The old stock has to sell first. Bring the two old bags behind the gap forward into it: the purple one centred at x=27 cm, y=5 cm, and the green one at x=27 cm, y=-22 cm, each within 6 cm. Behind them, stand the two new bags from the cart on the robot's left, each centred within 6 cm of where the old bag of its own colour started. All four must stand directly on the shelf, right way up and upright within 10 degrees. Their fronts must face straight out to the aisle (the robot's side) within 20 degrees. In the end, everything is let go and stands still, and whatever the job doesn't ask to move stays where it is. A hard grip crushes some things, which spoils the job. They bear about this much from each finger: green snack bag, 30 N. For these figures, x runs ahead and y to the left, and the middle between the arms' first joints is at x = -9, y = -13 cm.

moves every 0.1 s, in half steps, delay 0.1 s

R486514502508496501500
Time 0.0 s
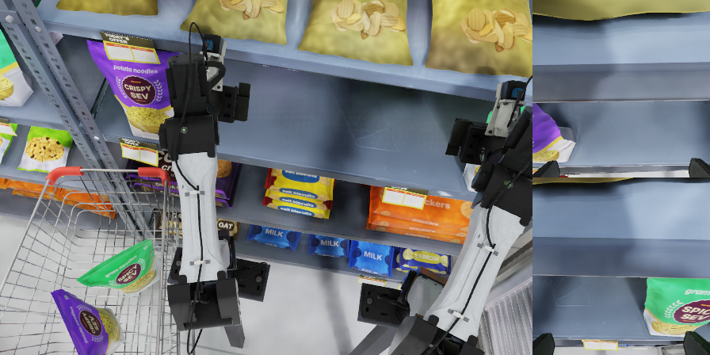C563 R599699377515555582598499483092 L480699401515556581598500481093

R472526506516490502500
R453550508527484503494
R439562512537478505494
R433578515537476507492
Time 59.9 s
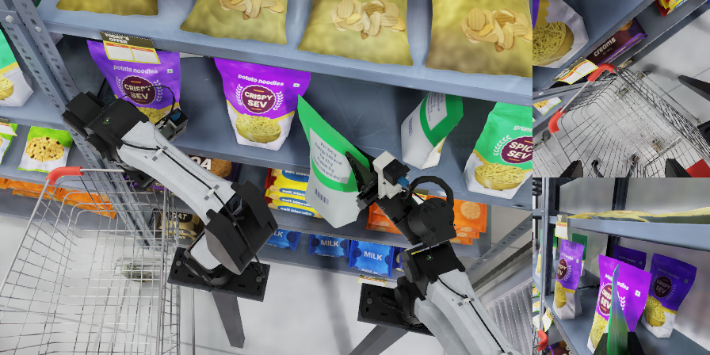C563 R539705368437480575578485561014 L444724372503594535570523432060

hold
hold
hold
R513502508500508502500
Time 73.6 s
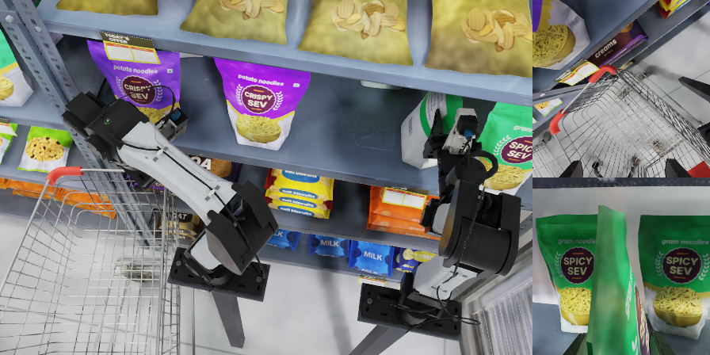C563 R597725404508490599600498492043 L444723372503593536569524432060

R498506500499502504494
R500506500498502502494
R500506498498500502494
R502506498498500500494
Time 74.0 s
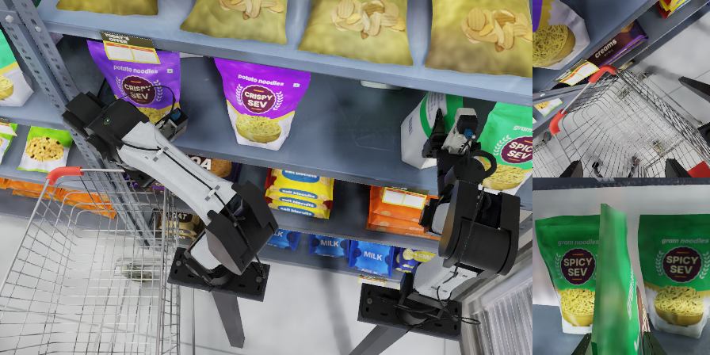C563 R596725405508490599600500492035 L444723372503593536569524432060

R502506498498502500494
R502506498498500500494
R502506498498500500494
R500504498500500500494
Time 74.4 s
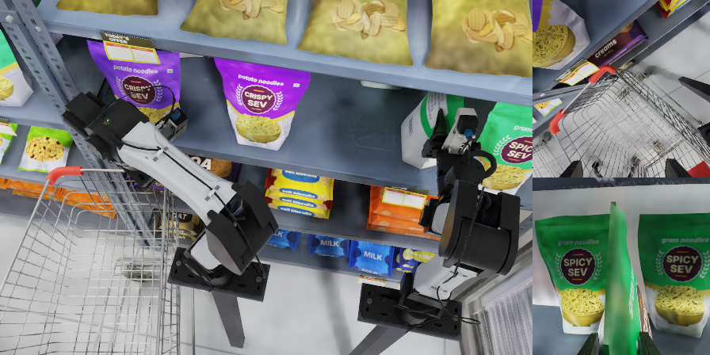C563 R596726405508490599600500492029 L444723372503593536569524432060

R500504498500500500494
R500506498498500500495
R500506498498500500507
R500504498
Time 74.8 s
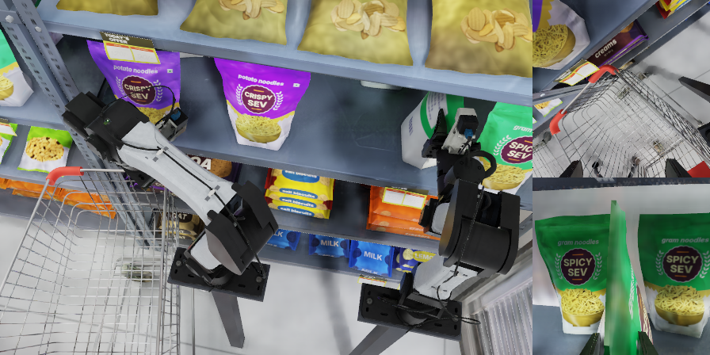C563 R596726405508490599600500492027 L444723372503593536569524432060

R500504498
R498504498
R498504498
R498504498
R500504498
hold
R500504498
R498504498
R498504498
hold
R504488499500504500504
R510472499500506500500
R515468492502518498500
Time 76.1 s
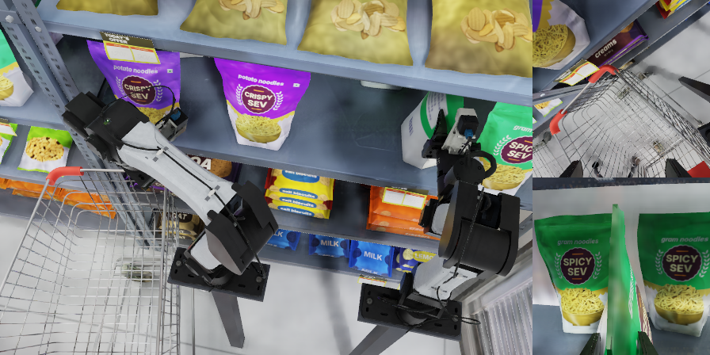C563 R596726404509491599600500491027 L444723372503593536569524432060

R517470490504528498500
R516476480506542497500
R514478468505552495500
R506480455505560495500
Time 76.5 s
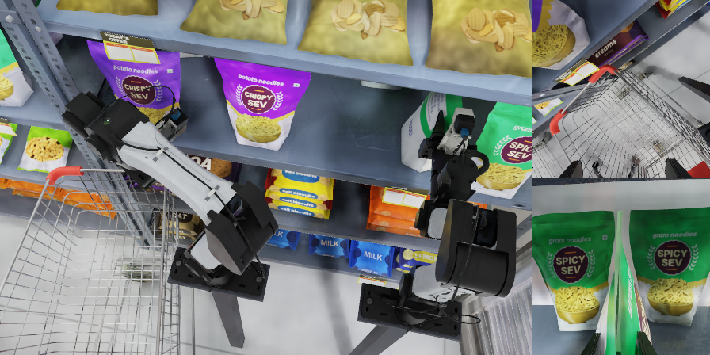C563 R595725402519494598598501481026 L444723372503593536569524432060

R501480447503566496500
R490482441501566496500
R484482438501564496500
R472482443499556496500
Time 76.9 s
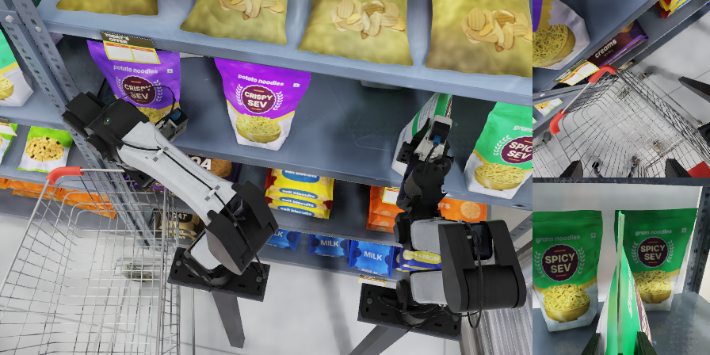C563 R587725397539495592592499461026 L444723372503593536569524432060

R463482448499550496500
R459482461501538496500
R455480476502528498500
R460476489502516500500
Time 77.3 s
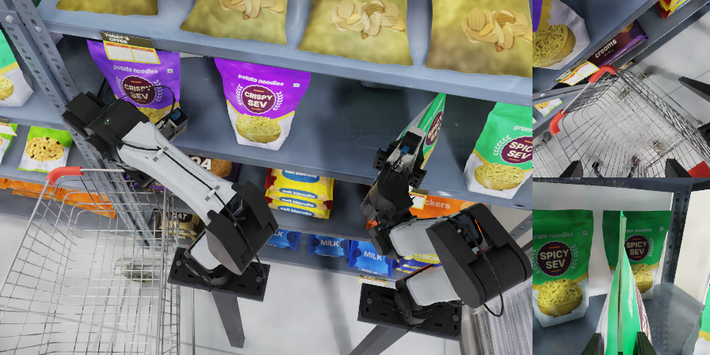C563 R578725389554494584584497446026 L444723372503593536569524432060

R462474499504508501500
R471476506509502505500
R475480511509496505500
R479486513509494507500
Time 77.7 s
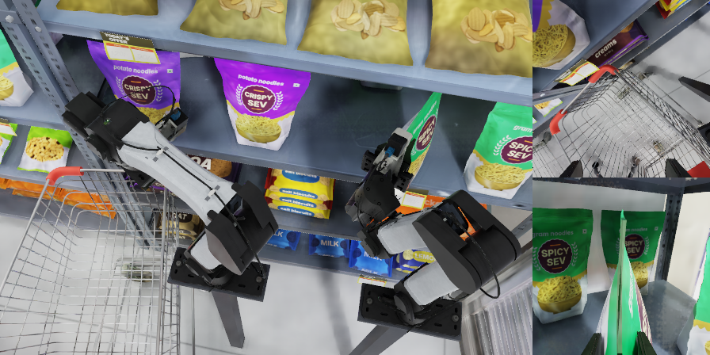C563 R574725388558494581581495442026 L444723372503593536569524432060

R479494513507494507500
R479498513507494505500
R479502513505492505500
R480500515502492504537
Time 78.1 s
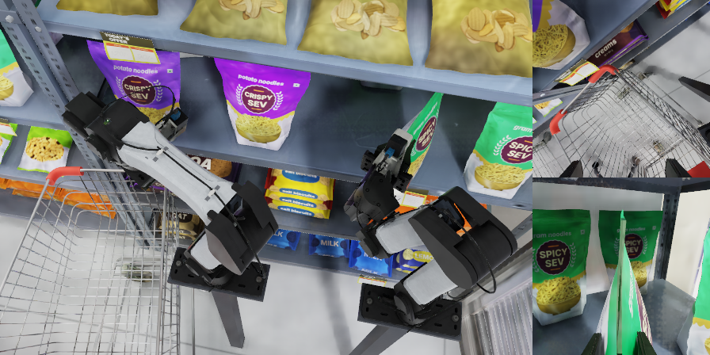C563 R574725388559494581581497441026 L444723372503593536569524432060

R480498515502492504537
R481492512507492505519
R487486510509494507500
R487486510509494505500
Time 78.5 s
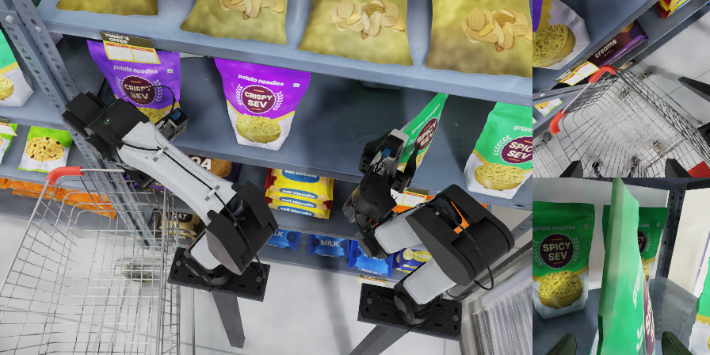C563 R572727388557495582582494442062 L444723372503593536569524432060

R489486509509496507500
R491486509507496505500
R491486507507498505500
R493488507504498503500
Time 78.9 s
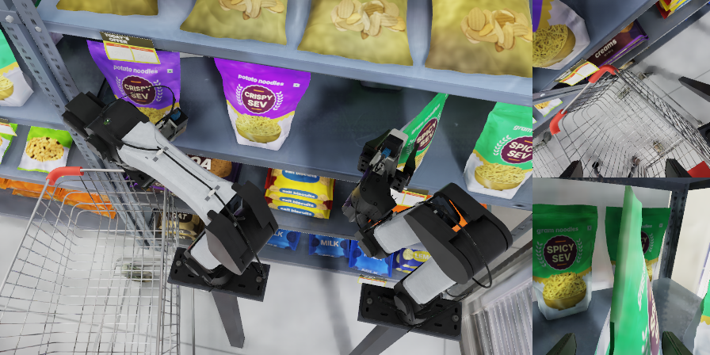C563 R572727389556494583583496444062 L444723372503593536569524432060

R496492502
R498496502
R500496500
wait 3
R493498479499500504505
R486500457497500506505
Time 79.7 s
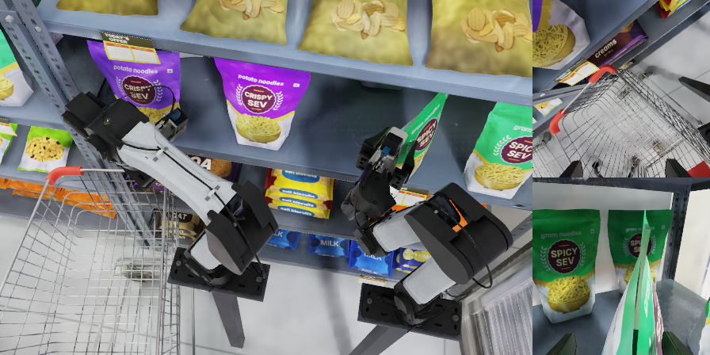C563 R570726389555494583583497445063 L444723372503593536569524432060

R473500465499498508500
R471508480499500504500
R460516505496500501500
R451512524496498502500
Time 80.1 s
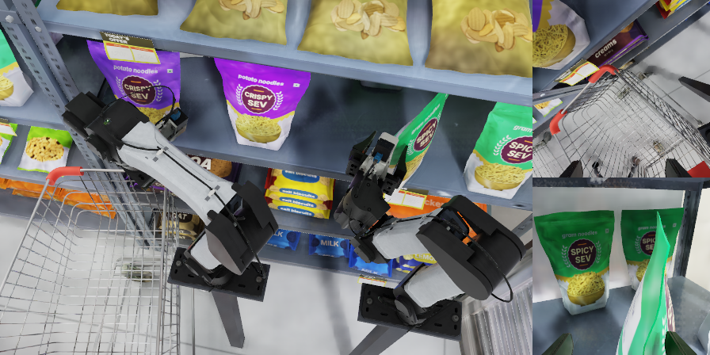C563 R563725386550496586586500450066 L444723372503593536569524432060

R447506539496496502500
R448506547499494504500
R451506555499492504500
R451508559496490502500
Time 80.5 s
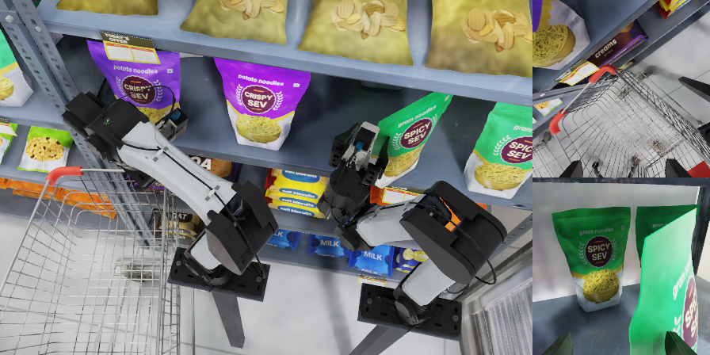C563 R555725392549498587587500451066 L444723372503593536569524432060

R458508564496488502500
R467508569496490502500
R477510574496490501500
R483512575496492501500
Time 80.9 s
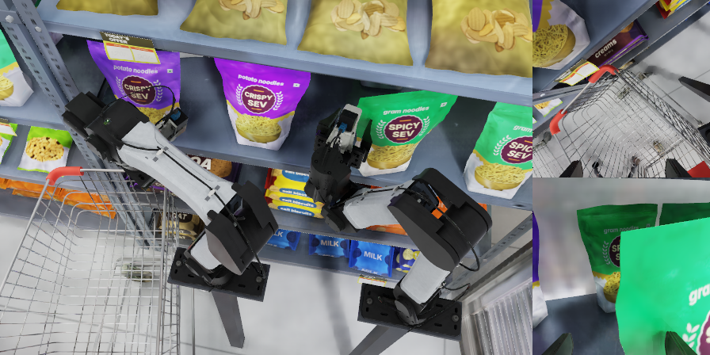C563 R547724402544500590590500456066 L444723372503593536569524432060

R499512571496496499494
R512512563496502499494
R514514543
R509514523
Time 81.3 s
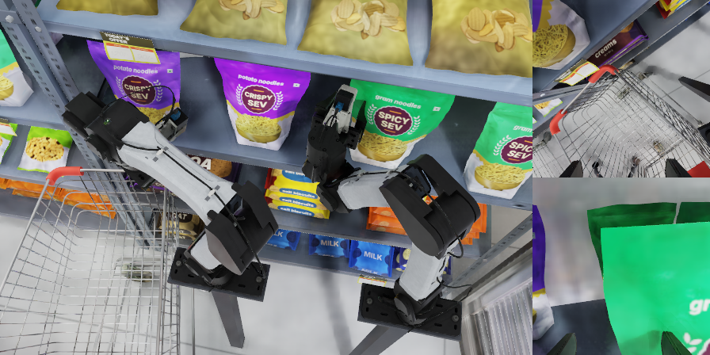C563 R546724413542501591591500458061 L444723372503593536569524432060

R504516487496494497500
R503516461496486497500
R506516425496480497500
R506506402498476498500
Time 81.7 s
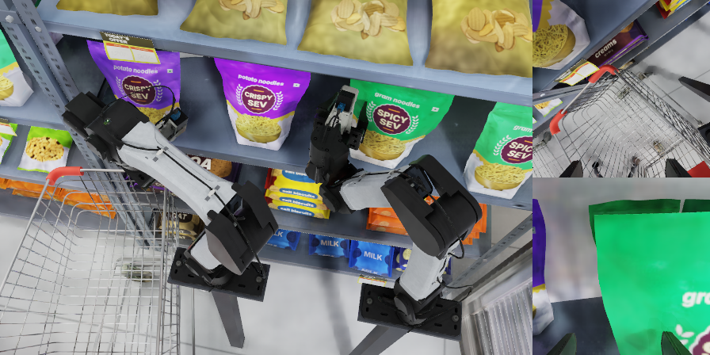C563 R547726410539502592592498462061 L444723372503593536569524432060

R506502404500476500500
R507504416500480500500
R507512449498490498500
R507516475
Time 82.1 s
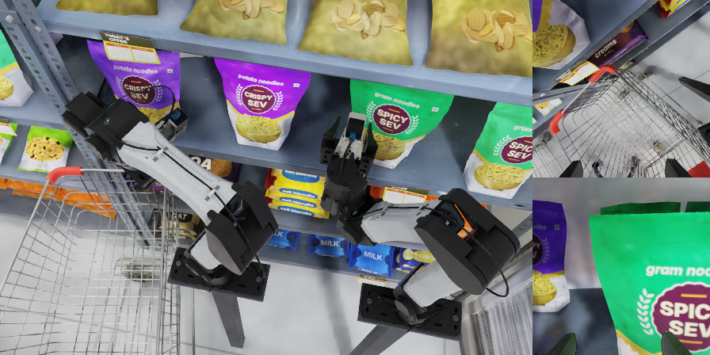C563 R547724396526501597597500474061 L444723372503593536569524432060

R509520491496500497500
R509520493495500495500
R509520493495500495500
R507512495
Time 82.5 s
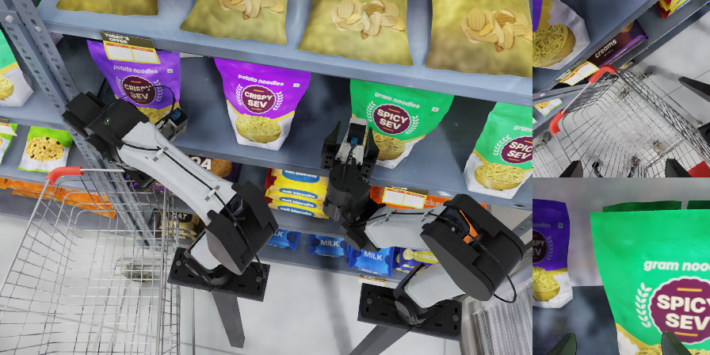C563 R547725394525502597597500475061 L444723372503593536569524432060

R504506498
hold
hold
hold
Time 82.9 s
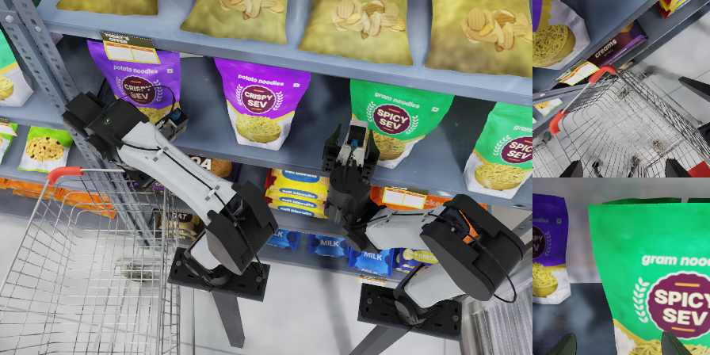C563 R547726394525503597597498475061 L444723372503593536569524432060

hold
hold
hold
hold
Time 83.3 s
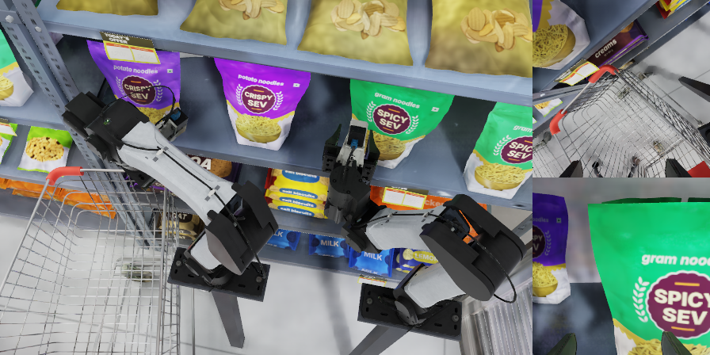C563 R547726394525503597597498475061 L444723372503593536569524432060

hold
hold
hold
hold
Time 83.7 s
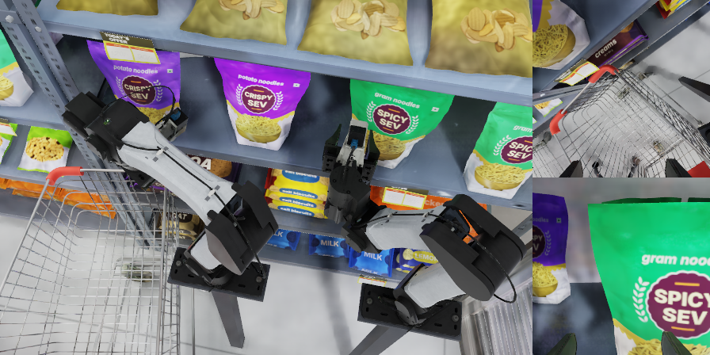C563 R547726394525503597597498475061 L444723372503593536569524432060

hold
hold
hold
hold
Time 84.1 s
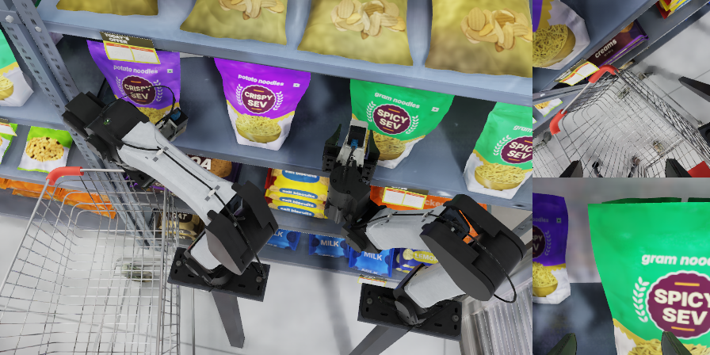C563 R547726394525503597597498475061 L444723372503593536569524432060

done
